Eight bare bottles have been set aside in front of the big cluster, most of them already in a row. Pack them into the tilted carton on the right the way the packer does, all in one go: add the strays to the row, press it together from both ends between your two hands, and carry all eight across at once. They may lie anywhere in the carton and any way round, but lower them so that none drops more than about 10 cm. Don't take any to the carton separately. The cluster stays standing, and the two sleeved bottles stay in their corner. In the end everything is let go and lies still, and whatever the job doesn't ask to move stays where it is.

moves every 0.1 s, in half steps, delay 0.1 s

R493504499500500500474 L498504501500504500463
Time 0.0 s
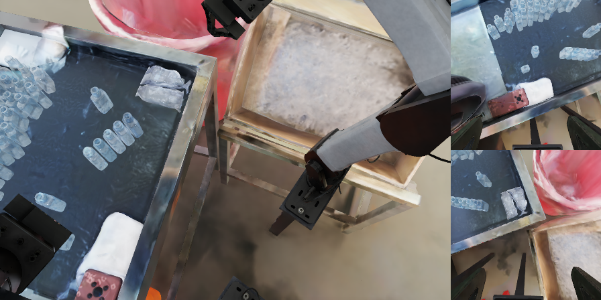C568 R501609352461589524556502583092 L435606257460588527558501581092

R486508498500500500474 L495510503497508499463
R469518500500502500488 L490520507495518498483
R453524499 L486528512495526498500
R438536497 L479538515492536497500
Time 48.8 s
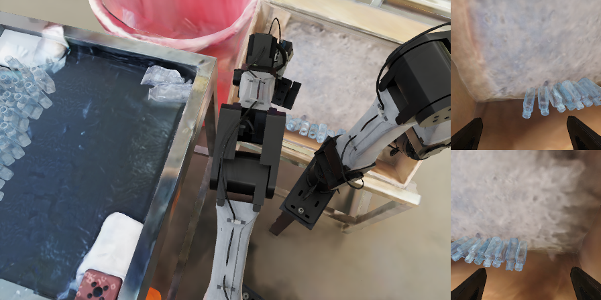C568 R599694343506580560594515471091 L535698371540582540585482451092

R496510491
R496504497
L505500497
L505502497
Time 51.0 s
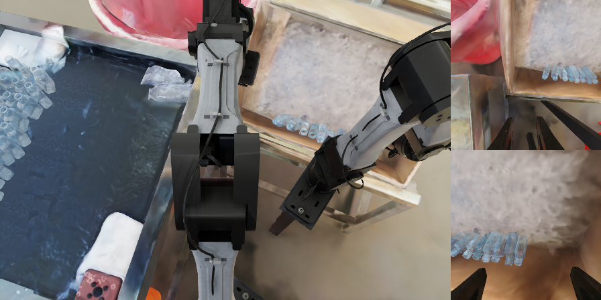C568 R598696342506582557594515470091 L507662360523589539595489471027

L411458496500478509500
L407464497500478509500
L404472497498478510500
L405480498497478508500
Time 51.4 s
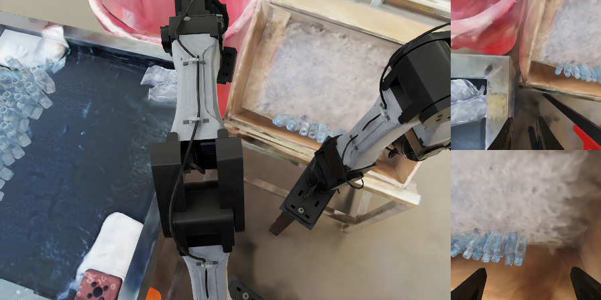C568 R598696342506582558594515470091 L493658358515591539598492481027

L403492499496480509500
L403504499496482509500
L411518500496484509500
L422538501492486506500
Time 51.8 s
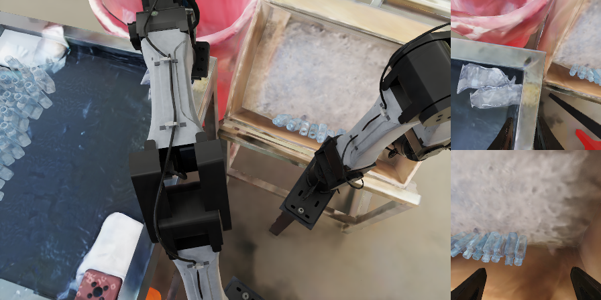C568 R598696342506582558594515470091 L481654357509591540599495490027

L434550502491490504500
L445556505490492503500
L453558505490494503500
L462554508492494502500
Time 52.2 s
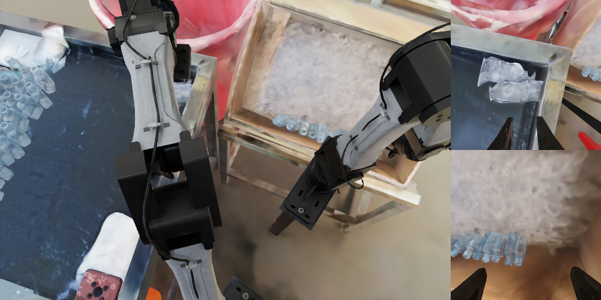C568 R598696342506582558594515470091 L470656356504592539600497496027

L467550510494496501500
L470548511494496501500
L471550510492496502500
L473550509494496501500
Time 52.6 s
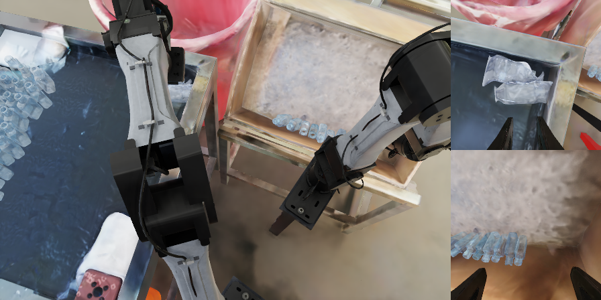C568 R598696342506582558594515470091 L467659356503592539600498497027

L476548510494496501500
L479548506494496501500
L482550505493496499500
L484548504491498500500
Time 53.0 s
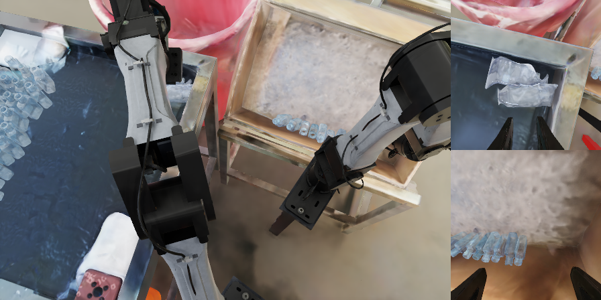C568 R598696342506582558594515470091 L466659357501592540600499498027

L486550498490498498500
L486550498490498498500
L486548498490496498500
L486546498490496498500
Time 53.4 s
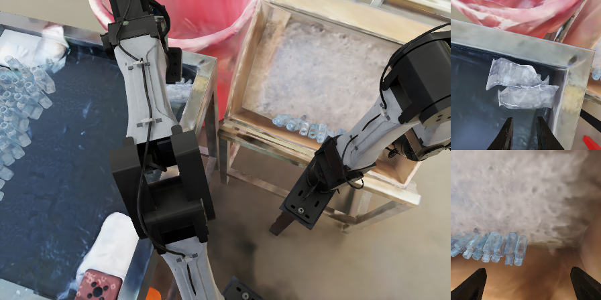C568 R598696342506582558594515470091 L465660358501592540600499498027

L488540499492498497500
L492520502
L496498504
L498488505
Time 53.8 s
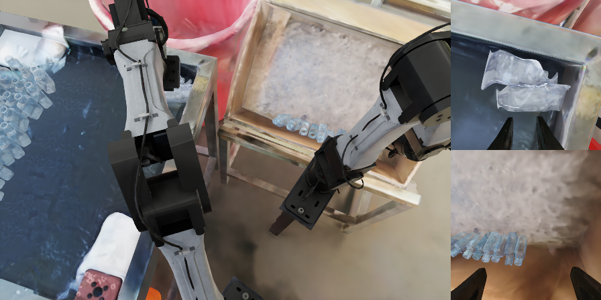C568 R598696342506582558594515470091 L464667357502593535600498499027

L501492502
hold
hold
hold
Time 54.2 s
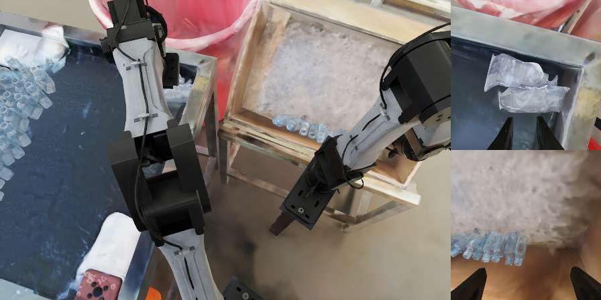C568 R598696342506582558594515470091 L464666358502593536600499499027

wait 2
L501512502
L501526502
L500546504
L502562499
L504570491493500499500
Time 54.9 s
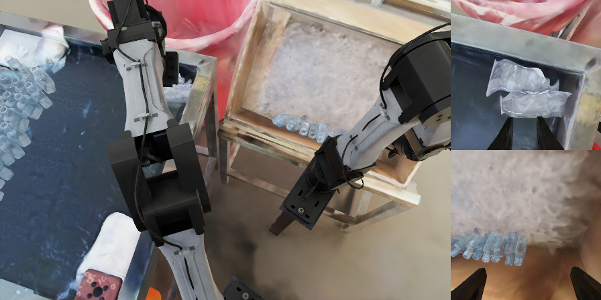C568 R598696342506582558594515470091 L463666359501592539600500499027

L507570487490500498500
L507562487492500497500
L506554490495500498500
L508550489495500498500
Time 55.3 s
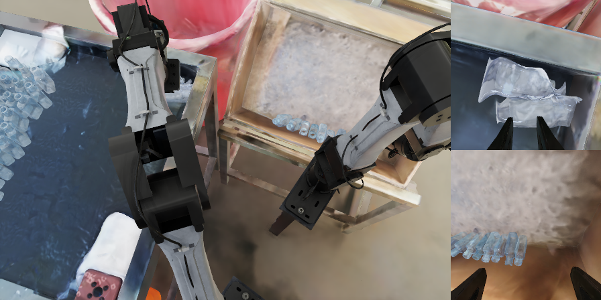C568 R598696342506582558594515470091 L463673360501592539600499499027

L507550487493500499500
L508548489492500497500
L508548489492500497500
L508546489495500498500
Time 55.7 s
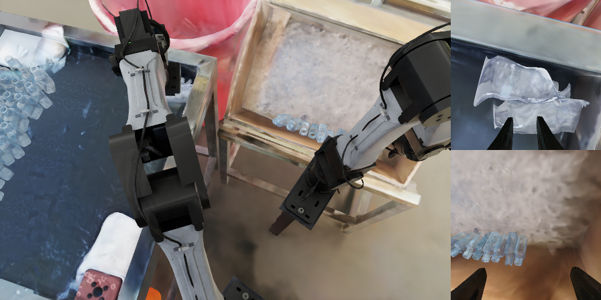C568 R598696342506582558594515470091 L463675360501592539600500499027

L508538489
L509534487495500498500
L508528489495500498500
L508526489
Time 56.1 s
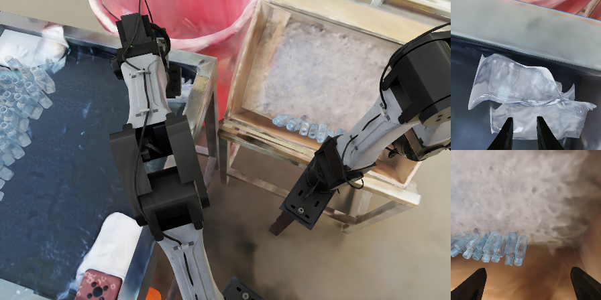C568 R598696342506582558594515470091 L463678360501592538600499499027

L508526489
L508526489495500498500
L508526489495500498500
L508524489495500498500
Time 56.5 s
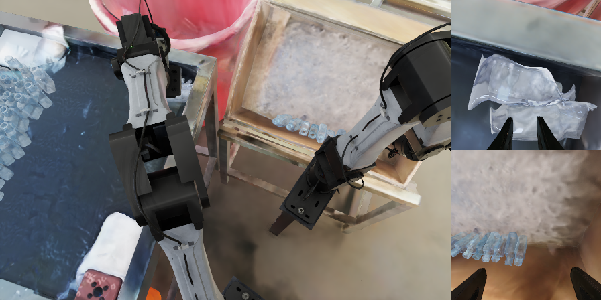C568 R598696342506582558594515470091 L463678360501592539600500499027

L508524489495500498500
L508524489495500498500
L508524489495500498500
L508524489495500498500
L508524489495500498500
L503524487495504498500
L500524487493506499500
L491522487493514499500
L482522487493518499500
L473520487495522498500
L469520487495522498500
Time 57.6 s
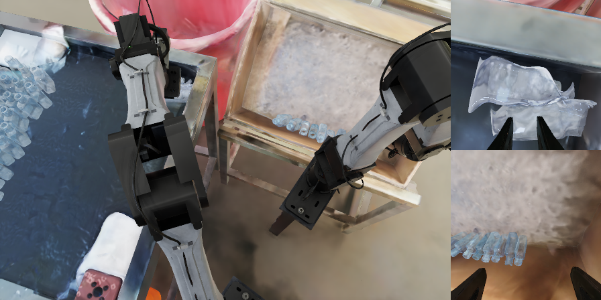C568 R598696342506582558594515470091 L463678360503592539600500492027

L473520487495516498500
L477520489496516500500
L479520490494516501500
L475518490494516501500
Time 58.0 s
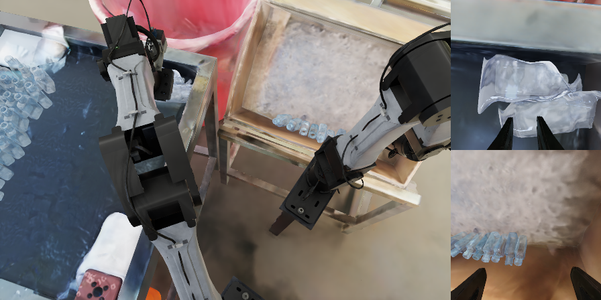C568 R598696342506582558594515470091 L460678359507592538599499483027

L472518489496514500500
L472518489496512500500
L479518490496508500500
L485518492496504500500
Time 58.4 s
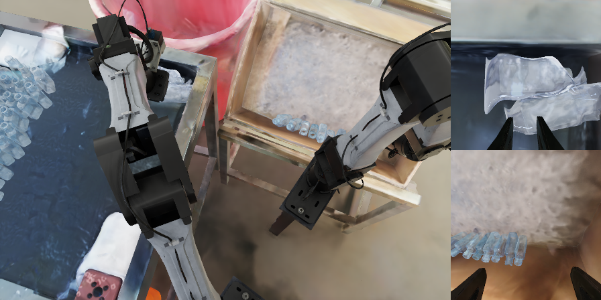C568 R598696342506582558594515470091 L457678359510592537597499476027

L487518493
L487518493
L487518493
L487518491
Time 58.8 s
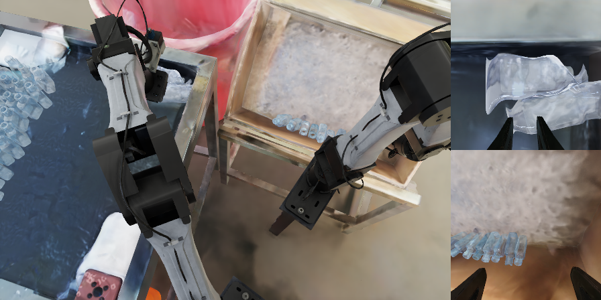C568 R598696342506582558594515470091 L457678358511592537597499475027

L489516492
L489516492
L489516492
L490514494
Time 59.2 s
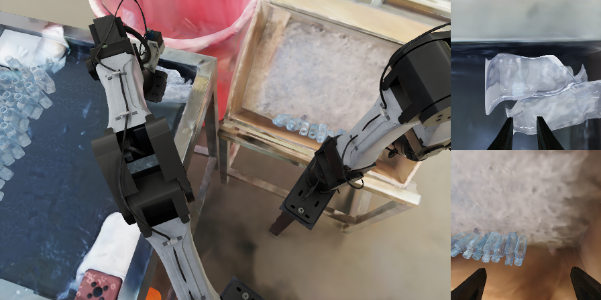C568 R598696342506582558594515470091 L457678359512592537597498474027

L490514494
L492514493
L492514493
L492514493
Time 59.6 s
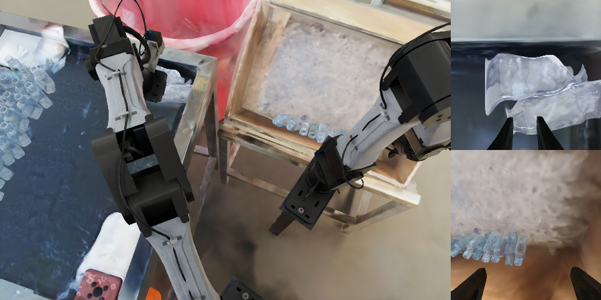C568 R598696342506582558594515470091 L457678359513592537597497474027

L492514493
L492514493
L492514493
L492514493
L492514493
L491504491495496503500
L491494491495496503500
L493474490496490502500
L491454491498486501500
L496450491497476499522
L499444498500466496522
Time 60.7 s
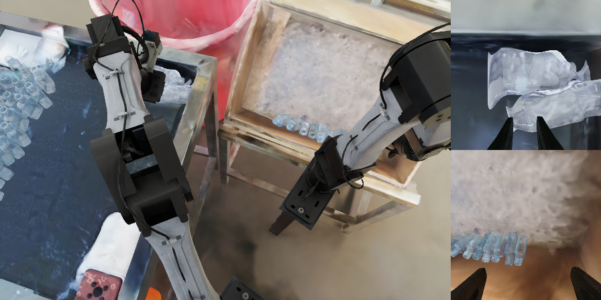C568 R598696342506582558594515470091 L455678357511593534597497477032

L510446506504458491510
L521446512507452487500
L526446512507448487500
L530446512507446487500
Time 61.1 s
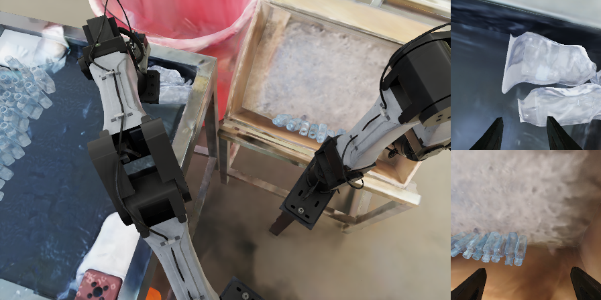C568 R598696342506582558594515470091 L453678355507595531600493498048

L529444512507446487500
L530444514507446487500
L531442513509446487500
L534442514509446487500
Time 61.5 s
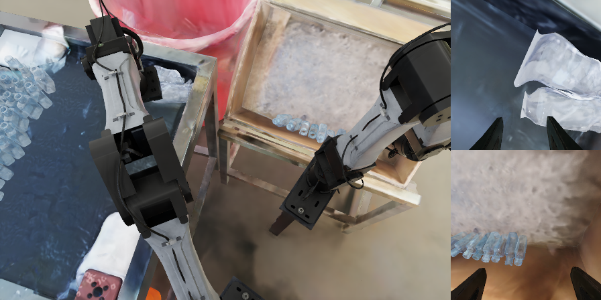C568 R598696342506582558594515470091 L452679354503596529596489526048

L536442513511446486500
L537440515512446487500
L539440516512446487500
L540440518512446487500
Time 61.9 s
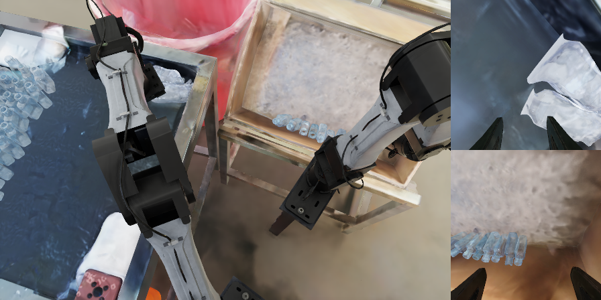C568 R598696342506582558594515470091 L452679353499596527585487551048

L540438518511446486500
L540438518511446486500
L539436521512446485500
L539436525515448486500
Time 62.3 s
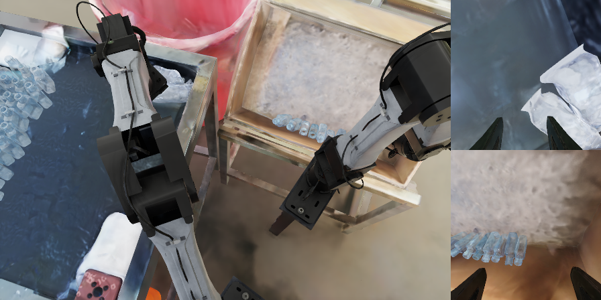C568 R598696342506582558594515470091 L453679352495597525569486571048

L539438528515448486500
L538438530515448486500
L537440533515446486500
L538446530515446486500
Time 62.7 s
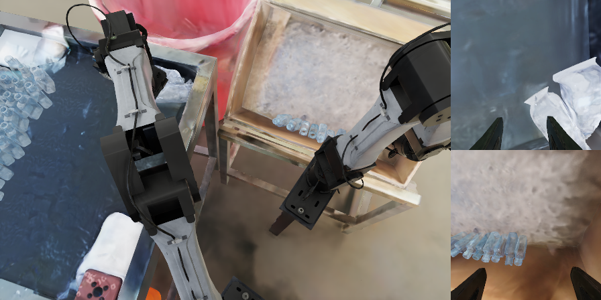C568 R598696342506582558594515470091 L453678351493598520544485588048

L539456532512446485500
L539460532512446485500
L537466538515454486500
L537470538514460488500
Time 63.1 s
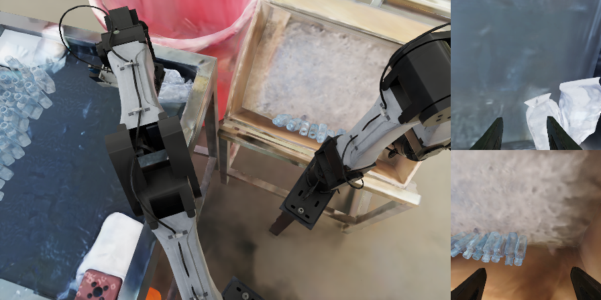C568 R598696342506582558594515470091 L454678352491598517518484597048

L537466533515474490500
L537466533514484493500
L539468529513494494500
L539474529513498496500
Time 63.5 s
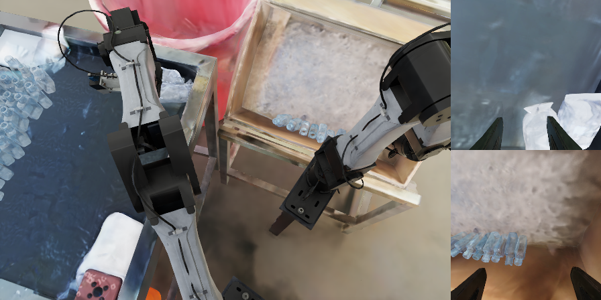C568 R598696342506582558594515470091 L453680352491598516503484599048

L542474530513500496500
L543478528513502494500
L543482523511502495500
L543482523510504493500
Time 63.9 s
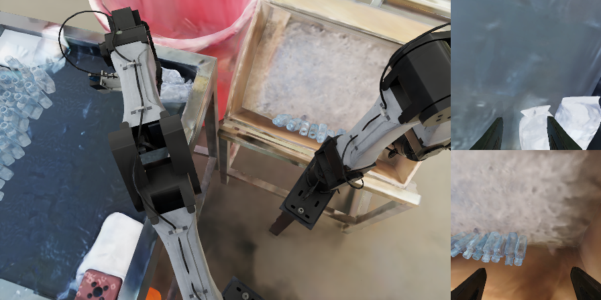C568 R598696342506582558594515470091 L453681354490598517501483598048

L543480519508504494500
L546478520509504491500
L546478520509504491500
L546478520507504492500
L546478520507504492500
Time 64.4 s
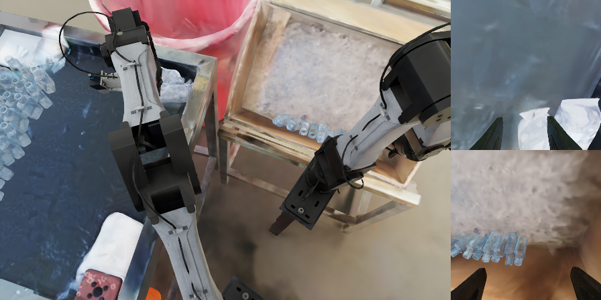C568 R598696342506582558594515470091 L453681354489598518501482598048

L543478519508504494500
L535480516508506494500
L526480512506504495500
L523482506505506493500
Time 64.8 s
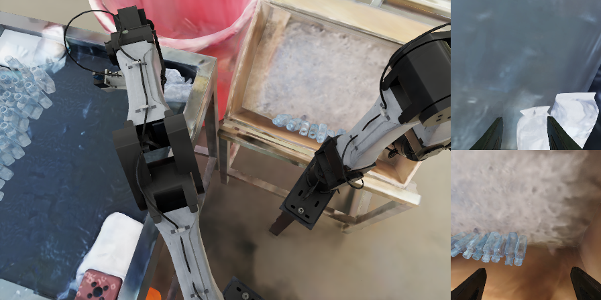C568 R598696342506582558594515470091 L455681355489598519500481598048

L521482507505506493500
L521484505504506494500
L518486504504504496500
L511490504
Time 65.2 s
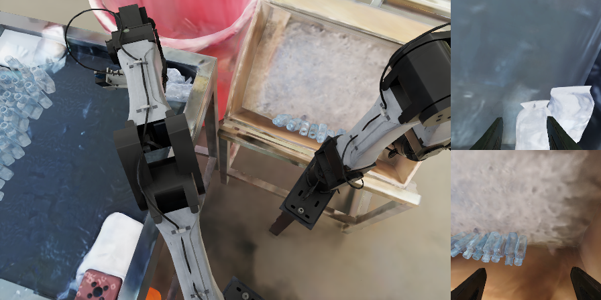C568 R598696342506582558594515470091 L456680356490597520500480598048

L489492496
L466492495499494507500
L459490494500494509500
L461490497501494511500
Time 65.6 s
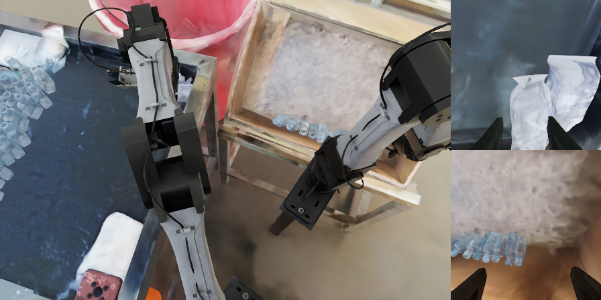C568 R598696342506582558594515470091 L464680357498598521504479598048

L463490498501494511500
L472490498500496509500
L486490503501498506500
L496492504
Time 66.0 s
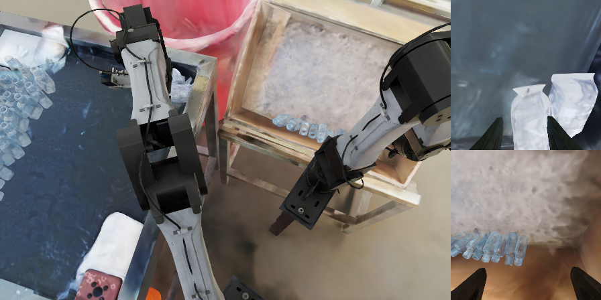C568 R598696342506582558594515470091 L459680356494598521502479598048

L503496505
L505498502
L505498502
L505498502
L506498504
L505498502
L505498502
L504498503
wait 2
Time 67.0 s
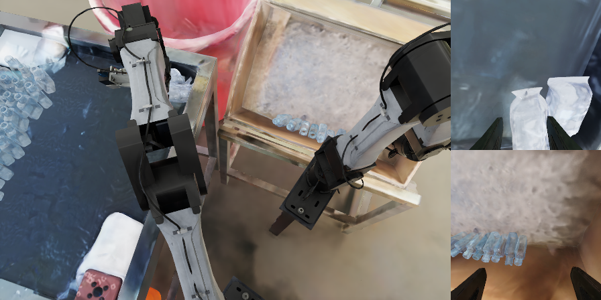C568 R598696342506582558594515470091 L458679356492597521502479598048

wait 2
L502508499
L503514501
L504520498
L502526499
L503530496
L504536494
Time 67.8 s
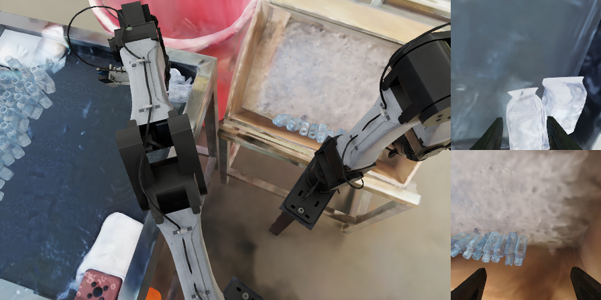C568 R598696342506582558594515470091 L458678358492597523502477597048

L504544491494500496500
L504540491494500496500
L504538491494500496500
L506538490494500496500
